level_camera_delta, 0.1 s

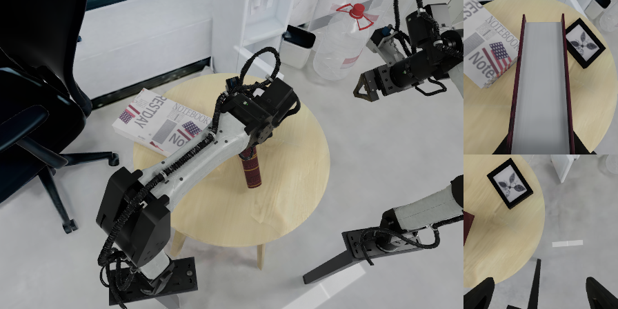R 399 593 532, -19 91 37, 90 2 43, 94. L 79 659 435, -3 84 55, 94 -16 30, 42. Camera 879, 7 87 48, 100 -8 0

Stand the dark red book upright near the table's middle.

R500500500 L519485539516490518458
